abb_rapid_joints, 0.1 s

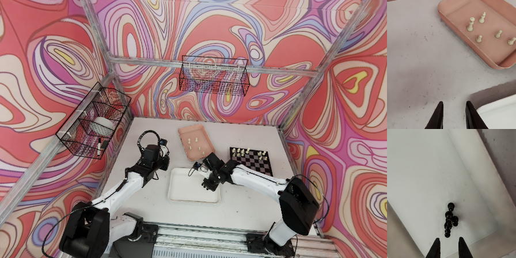R joints 49 99 66 -39 -4 -12, 238 -17 78, 15 29 -95, 88 -48 -1, 19. L joints -14 69 36 -8 0 1, 336 218 134, 73 -19 -66, -25 -97 0, 22. Camera -93 53 882, 65 3 -76, 7 -100 3
T_ROB_R: MoveAbsJ [48.8,98.7,66.1,-39.2,-4.0,-12.2], vmax, fine, tool0;
T_ROB_R: g_MoveTo 18.9;
T_ROB_L: MoveAbsJ [-14.1,68.9,36.2,-8.1,0.3,0.6], vmax, fine, tool0;
T_ROB_L: g_MoveTo 22.4;

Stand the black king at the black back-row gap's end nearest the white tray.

T_ROB_R: MoveAbsJ [49.3,101.2,66.2,-36.9,-3.7,-11.6], vmax, fine, tool0;
T_ROB_R: g_MoveTo 18.7;
T_ROB_L: g_MoveTo 22.7;
